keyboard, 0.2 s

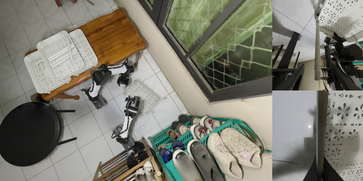R -35 1338 96, -7 99 15, 64 -7 77, 4. L -136 1089 259, -14 84 -53, 96 -1 -27, 63. Camera 1402, 0 98 19, 100 0 0

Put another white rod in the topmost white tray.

R> d1 x4 L> a1 f5 s4
